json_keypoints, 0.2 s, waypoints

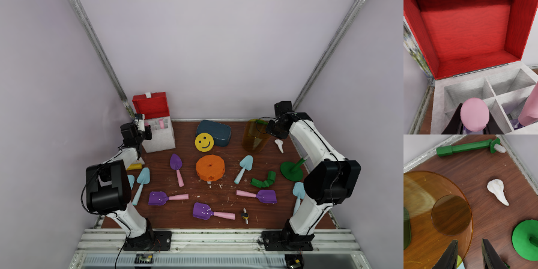R 469 -329 191, 45 -21 -87, -51 -86 -6, 27. L 529 389 182, 95 -4 -32, -5 -100 -3, 24. Camera -49 63 800, 64 1 -77, 0 -100 -1
{"right": {"points": [414.5, -304.2, 294.8, 480.8, -309.2, 192.2, 456.8, -349.3, 189.3]}, "left": {"points": [415.3, 393.1, 220.8, 527.7, 366.8, 181.3, 529.9, 410.5, 182.8]}}

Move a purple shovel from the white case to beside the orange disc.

{"right": {"points": [414.4, -304.2, 294.8, 480.7, -309.4, 192.3, 456.8, -349.2, 189.4]}, "left": {"points": [414.4, 393.1, 233.9, 527.4, 378.7, 194.9, 528.5, 398.6, 195.6]}}
